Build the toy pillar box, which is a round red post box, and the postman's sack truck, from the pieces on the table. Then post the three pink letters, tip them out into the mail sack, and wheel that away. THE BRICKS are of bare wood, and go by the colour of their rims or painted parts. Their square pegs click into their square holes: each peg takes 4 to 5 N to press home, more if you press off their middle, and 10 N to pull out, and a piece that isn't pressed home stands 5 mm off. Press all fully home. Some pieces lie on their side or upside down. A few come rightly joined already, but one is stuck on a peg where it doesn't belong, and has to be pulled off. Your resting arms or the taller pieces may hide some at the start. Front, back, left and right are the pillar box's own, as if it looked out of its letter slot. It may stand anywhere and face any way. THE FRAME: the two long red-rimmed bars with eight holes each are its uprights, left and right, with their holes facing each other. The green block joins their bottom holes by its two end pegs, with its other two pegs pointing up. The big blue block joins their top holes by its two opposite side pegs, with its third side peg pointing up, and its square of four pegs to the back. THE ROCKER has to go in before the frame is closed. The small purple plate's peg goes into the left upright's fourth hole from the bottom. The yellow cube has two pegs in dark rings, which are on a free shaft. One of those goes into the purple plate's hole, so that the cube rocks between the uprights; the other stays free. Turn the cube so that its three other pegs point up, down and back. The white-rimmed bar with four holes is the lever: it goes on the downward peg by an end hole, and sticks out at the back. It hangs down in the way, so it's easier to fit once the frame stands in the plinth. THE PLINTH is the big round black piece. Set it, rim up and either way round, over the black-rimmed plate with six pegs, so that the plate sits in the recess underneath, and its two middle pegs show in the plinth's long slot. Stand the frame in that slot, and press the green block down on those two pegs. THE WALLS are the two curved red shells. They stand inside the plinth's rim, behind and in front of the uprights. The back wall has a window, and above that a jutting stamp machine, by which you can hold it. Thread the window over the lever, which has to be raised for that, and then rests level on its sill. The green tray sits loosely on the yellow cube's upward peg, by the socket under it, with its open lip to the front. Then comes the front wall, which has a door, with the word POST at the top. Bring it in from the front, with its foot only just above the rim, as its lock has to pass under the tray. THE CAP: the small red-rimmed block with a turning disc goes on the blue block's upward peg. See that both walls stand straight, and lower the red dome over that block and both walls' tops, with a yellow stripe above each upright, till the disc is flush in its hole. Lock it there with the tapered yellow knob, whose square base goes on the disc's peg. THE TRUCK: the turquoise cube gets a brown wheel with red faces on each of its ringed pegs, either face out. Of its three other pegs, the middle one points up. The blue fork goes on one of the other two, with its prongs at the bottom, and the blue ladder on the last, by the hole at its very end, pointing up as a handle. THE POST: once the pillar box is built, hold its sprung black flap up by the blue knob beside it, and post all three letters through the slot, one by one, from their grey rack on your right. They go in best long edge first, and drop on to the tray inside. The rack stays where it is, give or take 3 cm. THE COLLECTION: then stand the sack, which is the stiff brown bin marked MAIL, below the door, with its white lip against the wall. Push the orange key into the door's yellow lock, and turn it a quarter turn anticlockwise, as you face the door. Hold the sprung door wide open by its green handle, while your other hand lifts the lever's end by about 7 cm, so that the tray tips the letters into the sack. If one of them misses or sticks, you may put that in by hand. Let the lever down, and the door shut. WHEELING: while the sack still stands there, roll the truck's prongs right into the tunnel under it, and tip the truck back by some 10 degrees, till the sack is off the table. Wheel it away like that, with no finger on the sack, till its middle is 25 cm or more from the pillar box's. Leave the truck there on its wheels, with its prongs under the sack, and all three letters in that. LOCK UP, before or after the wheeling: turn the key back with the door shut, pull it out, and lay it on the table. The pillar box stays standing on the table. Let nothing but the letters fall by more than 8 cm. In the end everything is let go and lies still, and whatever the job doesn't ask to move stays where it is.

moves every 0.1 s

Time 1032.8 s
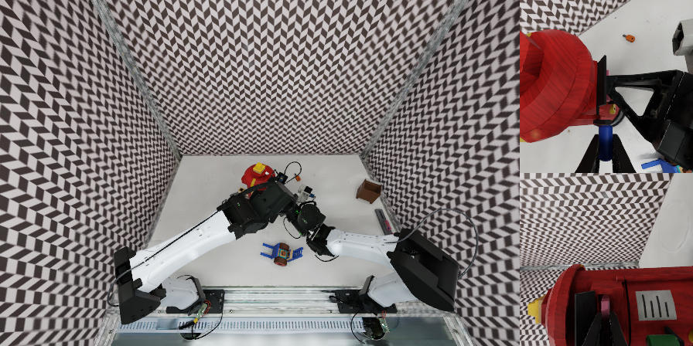C551 R512645347447500585500600500011 L506639330517569570585525454012

hold
R502497500
R502498500
R502499500
R503499500
R504499499
R505499498500500501505
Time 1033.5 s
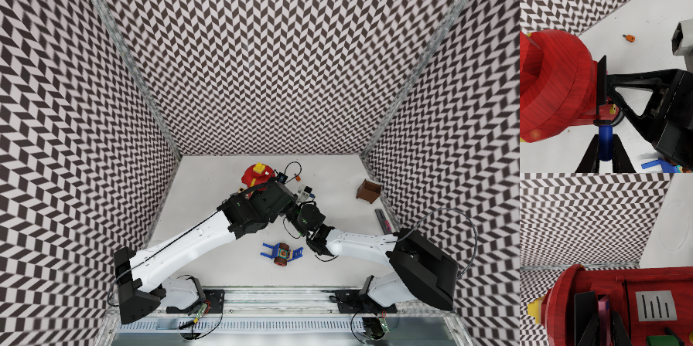C551 R512645347447500585500600500013 L506639330517569570585525454012

R507499496500500501505
R510499494
R513497493
R512496494
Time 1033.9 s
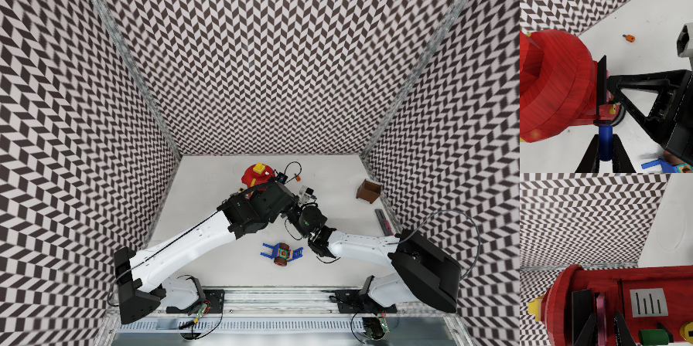C551 R513646346447500585500600500017 L506639330517569570585525454012

R511495495
R510497494
R511498493
R512498493
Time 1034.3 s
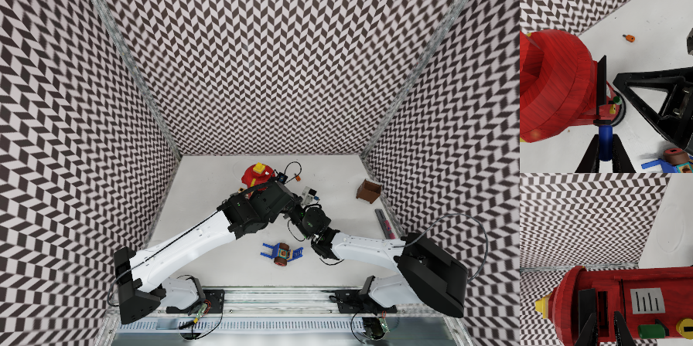C551 R516645345448500585499600500017 L506639330517569570585525454012

R512497493
R509499495
R505499496
R503500497
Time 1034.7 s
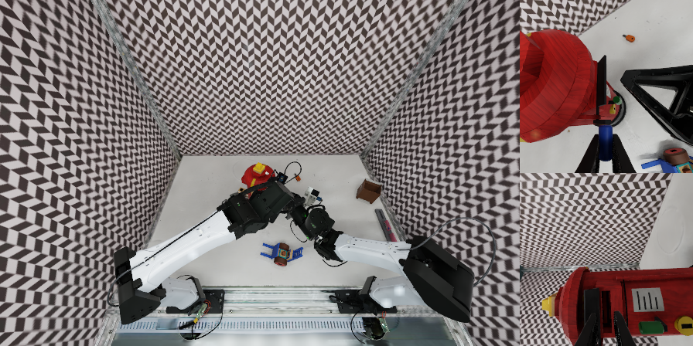C551 R518645344448499585499600500017 L506639330517569570585525454012

R503500497
R503500497
R503500497
R503500498
R502501499
R501502500
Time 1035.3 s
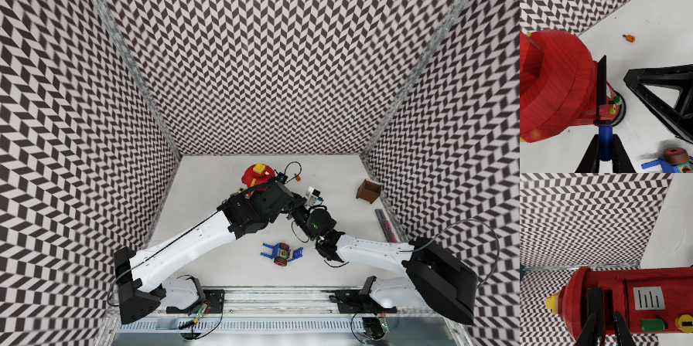C551 R518644343447499585498600501017 L506639330517569570585525454012

R500503500
R500502500
R500502500
R500502500
R500502500
R500502500
R500502500
R500502500
R500502500
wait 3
R503503504500501497500
R505504508500502495500
R509507514500504490500
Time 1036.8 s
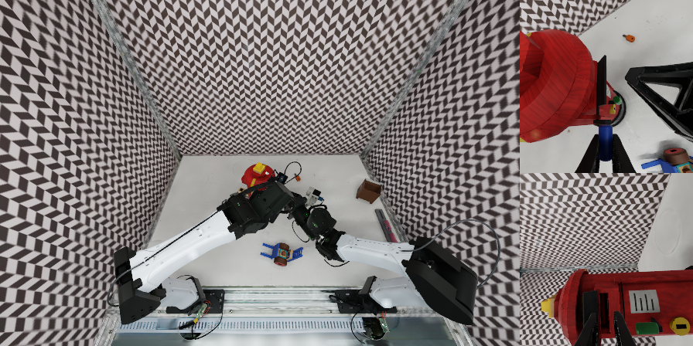C551 R520646345448501586501600499017 L506639330517569570585525454012

R510508518501504487500
R515511525501506481500
R519511531501506477500
R526518536499507471500
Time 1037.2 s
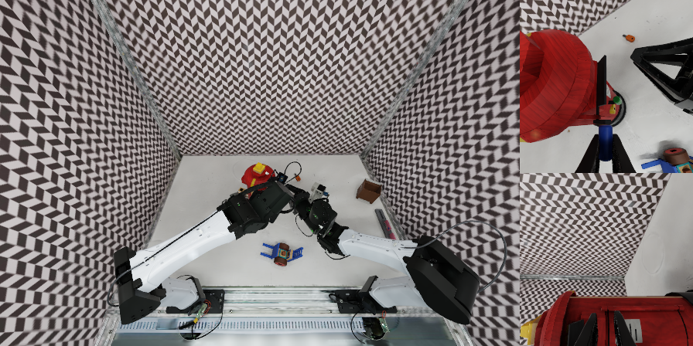C551 R526648351454507589514599499017 L506639330517569570585525454012

R531525539497507466500
R537531539494507463500
R541533537492505462500
R546534533490504461506
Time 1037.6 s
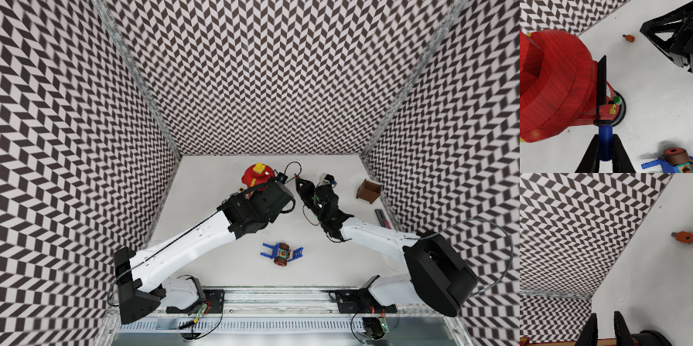C551 R541655364470526592547588490018 L506639330517569570585525454012

R550534529488503461506
R553535524486501462505
R556535521484499463500
R561534515481498464500
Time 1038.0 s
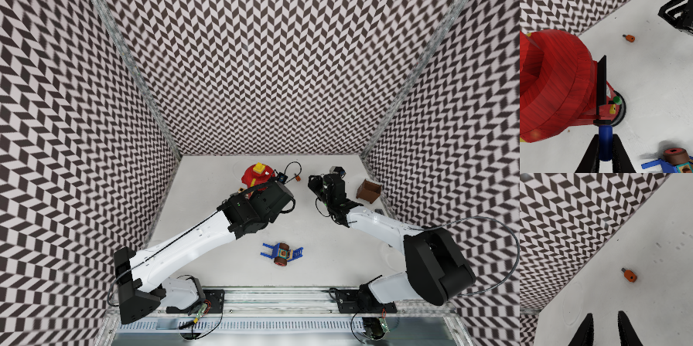C551 R561664373488545588572565477024 L506639330517569570585525454012

R563533511479497465500
R566532503476495467506
R568533498474493468506
R570533489471491471506
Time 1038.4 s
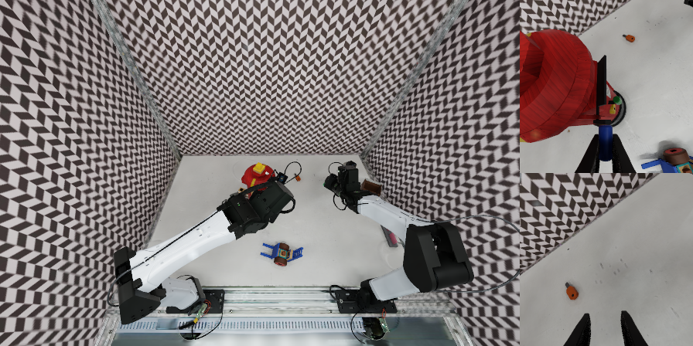C551 R584671375505564577587534466030 L506639330517569570585525454012

R569532483469490474500
R567529474468488478500
R566526468466487481500
R562524460465485485500
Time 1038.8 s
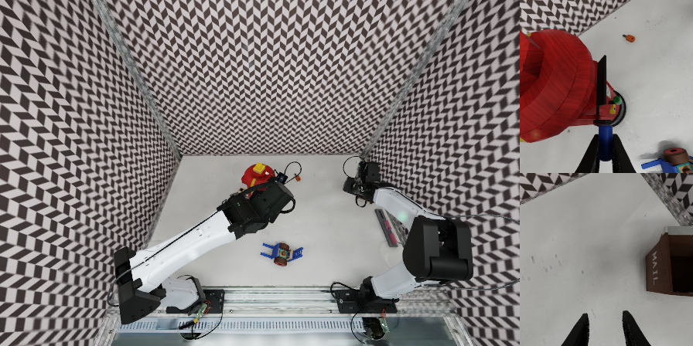C551 R606677370516579559593508464032 L506639330517569570585525454012

R560522454465484489500
R552519448466483494500
R546516445467483498500
R534511448470483501500
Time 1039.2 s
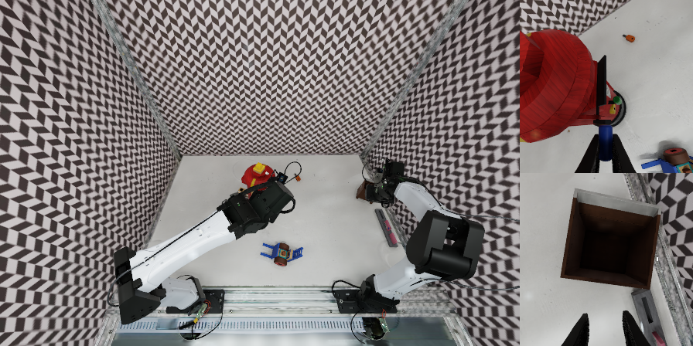C551 R629681355520593532596489474032 L506639330517569570585525454012

R526509451473484504500
R518507455477485506500
R514505459479487508500
R510503464483488508500
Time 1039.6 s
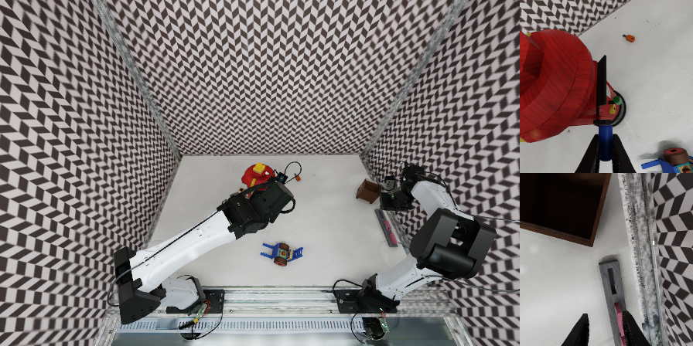C551 R637681343515597517598488485032 L506639330517569570585525454012

R507502467485489508500
R504502471487491508500
R502502474488492508500
R501502479490493508500
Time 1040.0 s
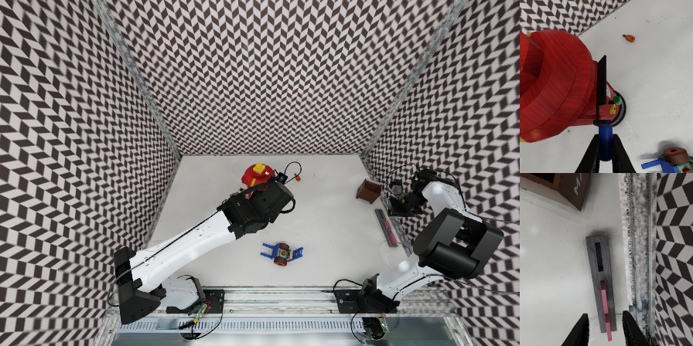C551 R641681335510599507599491492032 L506639330517569570585525454012

R500502480491493508500
R499505485493494507500
R497508490494496506500
R496511494495497505500
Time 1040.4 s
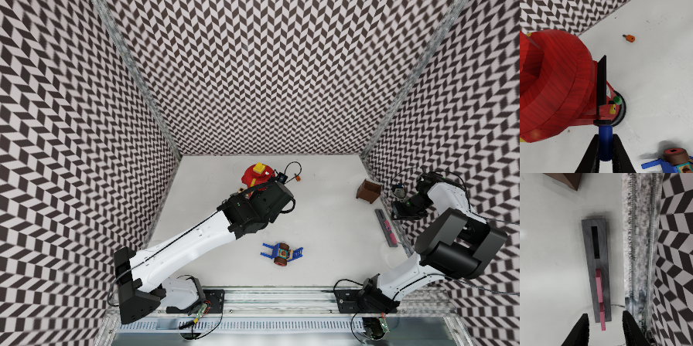C551 R643681331506600502600494496032 L506639330517569570585525454012

R495513496496497504500
R495513496497498504500
R496514496497498504500
R496513497497499504500
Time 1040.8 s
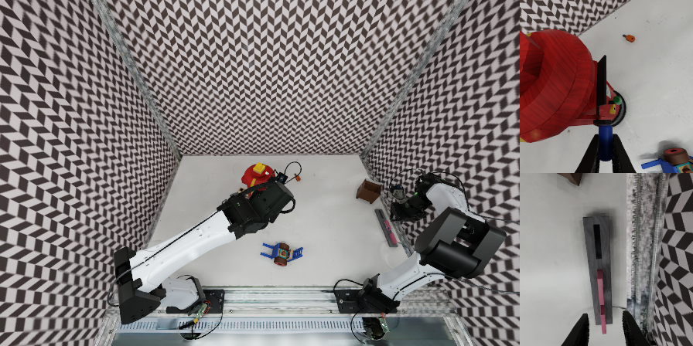C551 R643683330505600502600495497032 L506639330517569570585525454012

R497512498497499503500
R497511497497499503500
R496510497497499504500
R496509497497499504500
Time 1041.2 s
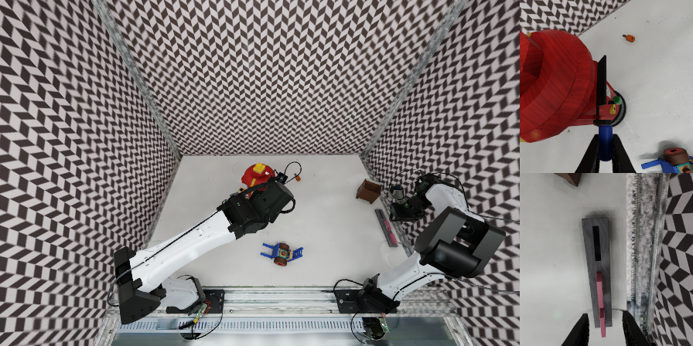C551 R643684330505600502600495497032 L506639330517569570585525454012

R496509497497499504500
R496508496497499503500
R496508496497499503500
R496508496496499503500
R497507497497499503500
R497507497497499503500
R497507497497499503500
R496507496497499503500
R496507496496499503500
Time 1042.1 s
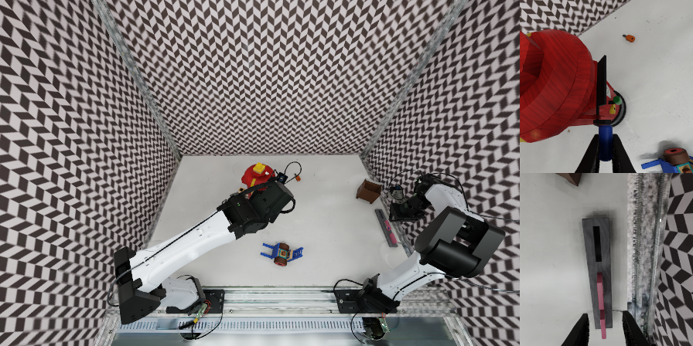C551 R643684330505600502600496498032 L506639330517569570585525454012

R497506497497499503500
R497506497497499503500
R497505497497499503500
R497504497497499503500
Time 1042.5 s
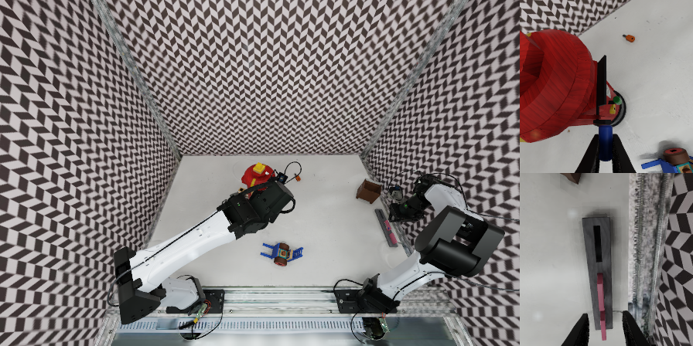C551 R643685330504600501600496498032 L506639330517569570585525454012

R497503497498500503500
R497503497498500502500
R497503497498500502500
R497502497498500502500
R497503497498500502500
R497503497498500502500
R497503497498500502500
R497503497498500502500
R497502497498500502500
R498504498
R498505499500500501500
R497510498499500502500
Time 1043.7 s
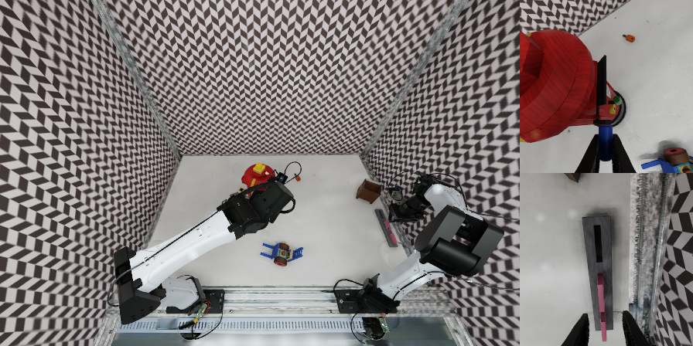C551 R642686330503600501600497498032 L506639330517569570585525454012

R496514497499501502500
R497515498
R498516499499501502500
R499513501
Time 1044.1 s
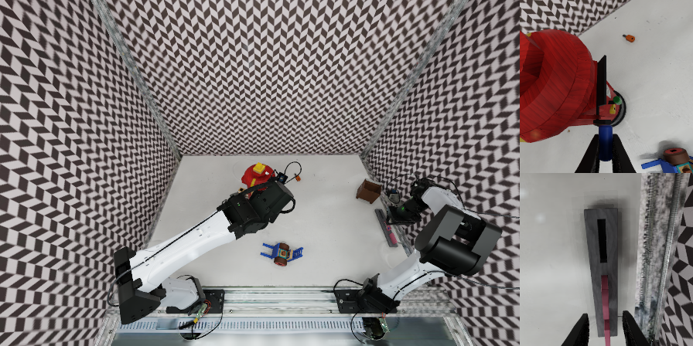C551 R641690329502600499600498498032 L506639330517569570585525454012

R500511502
R500511501
R500509501
R499509501
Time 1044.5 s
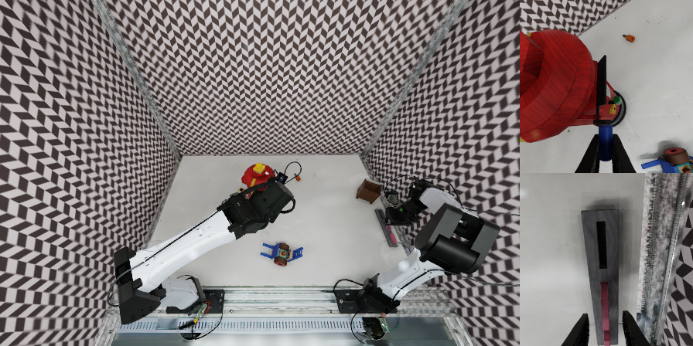C551 R641692329502600500600498498032 L506639330517569570585525454012

R500508501
R499508500
R499508500
R499506500
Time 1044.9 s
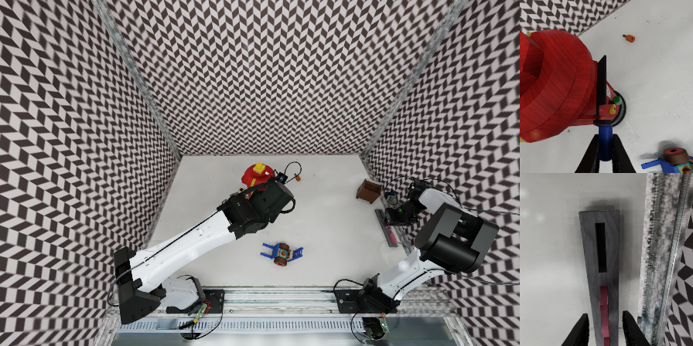C551 R642694329502600500600498498032 L506639330517569570585525454012

R499505500
R499504500
R499503499
R498503499
R498503499
R498503499
R498503499
R498503499
R499503499
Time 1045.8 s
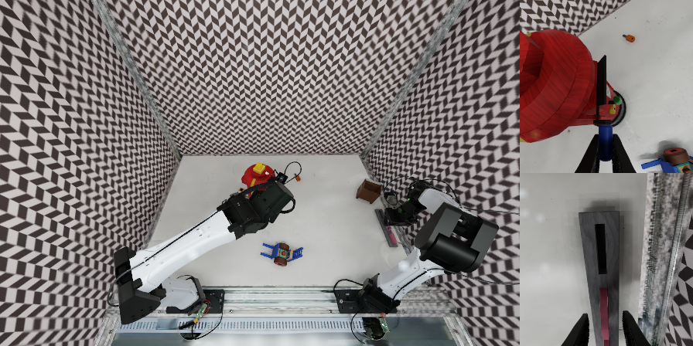C551 R641694330502600500600498498032 L506639330517569570585525454012

R499503499
hold
hold
hold
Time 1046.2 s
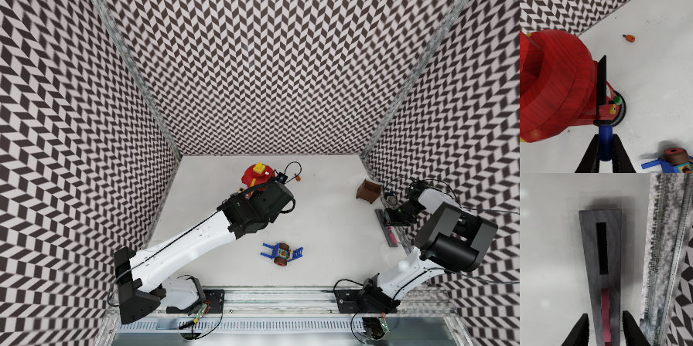C551 R641695329501600499600499498032 L506639330517569570585525454012

R500500500500500500468
R500500500500500500468
R500500500500500500487
R501500500500500500495
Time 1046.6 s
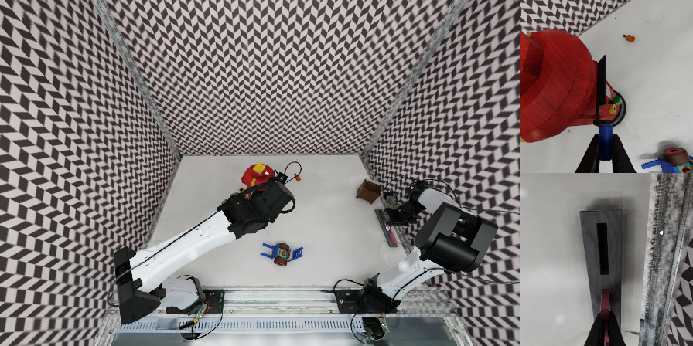C551 R641695329501600500600499497006 L506639330517569570585525454012

R501500500500500500495
R501500500500500500495
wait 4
R500497500
R500493500
R500488500
R500482500
R500476501
R500472501
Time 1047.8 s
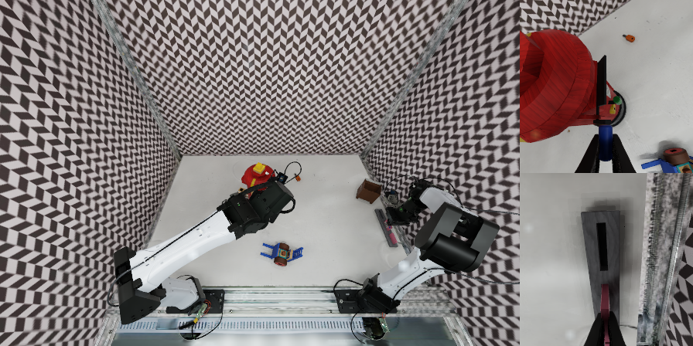C551 R641692330500600499600500497006 L506639330517569570585525454012

R498466501
R496461501
R489459509506502498495
R481459515510505497495
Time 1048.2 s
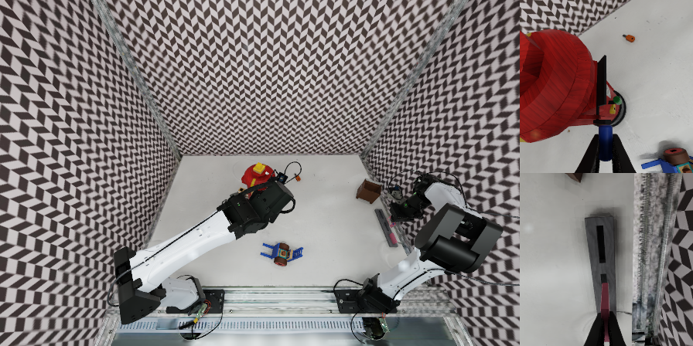C551 R641685331501600500600499496006 L506639330517569570585525454012

R468460525516507497495
R459462534520510498495
R447463540525513502495
R440463543529516505495
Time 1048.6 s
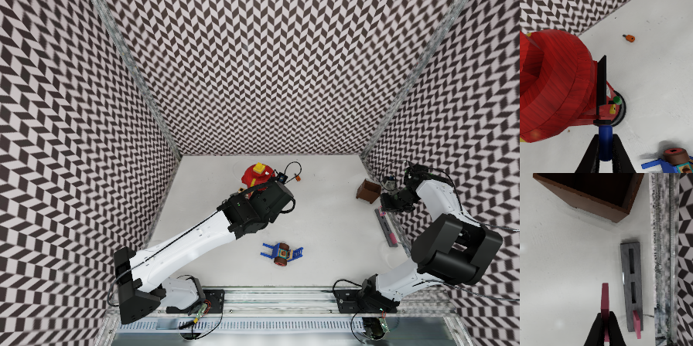C551 R628676340502599517599500489006 L506639330517569570585525454012

R433458542532517510495
R429452541535517514495
R426448535535516519495
R424446530534514523495
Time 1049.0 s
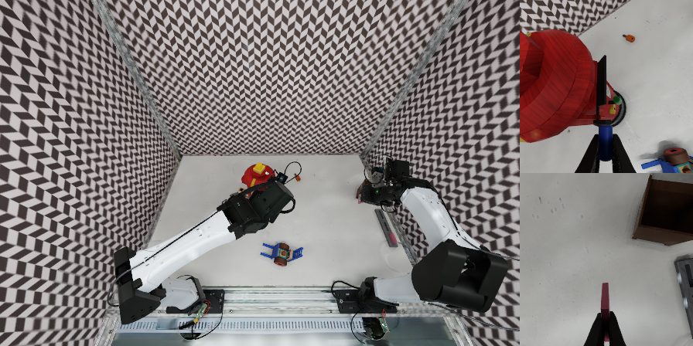C551 R604666348494590543596517479006 L506639330517569570585525454012

R423446524531512529495
R423445519529510533495
R427456525526507536495
R430465532524504538495
